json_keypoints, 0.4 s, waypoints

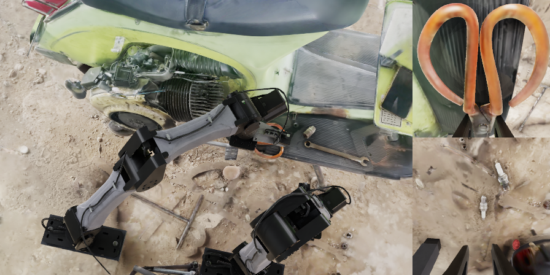R 148 -343 136, 0 0 -100, 9 -100 0, 28. L 339 -155 287, 19 -6 -98, -98 3 -19, 26. Camera -155 -150 1559, 34 7 -94, 21 -98 0
{"right": {"points": [148.0, -343.0, 255.7, 145.7, -319.0, 135.7, 149.9, -367.0, 135.7]}, "left": {"points": [316.9, -147.4, 404.3, 316.5, -154.3, 282.2, 362.1, -155.8, 291.0]}}

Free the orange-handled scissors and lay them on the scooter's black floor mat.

{"right": {"points": [147.3, -341.9, 255.6, 145.5, -318.6, 135.5, 149.8, -366.1, 135.7]}, "left": {"points": [327.0, -158.6, 402.3, 346.7, -174.6, 284.5, 366.1, -174.7, 289.5]}}
